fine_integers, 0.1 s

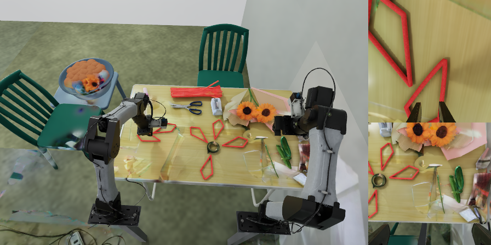R 273 -353 317, 46 1 -89, 1 -100 0, 92. L 390 209 54, 5 -22 -97, -99 -11 -3, 21. Camera -185 1 985, 57 3 -82, 5 -100 -1
27262,-35310,31728,-30459,-211,-7438,9220,38995,20896,5429,22301,-19975,2841,2109

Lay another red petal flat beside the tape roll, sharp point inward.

27266,-35307,31748,-30459,-223,-7450,9220,38535,21774,5866,22170,-20500,2879,2198
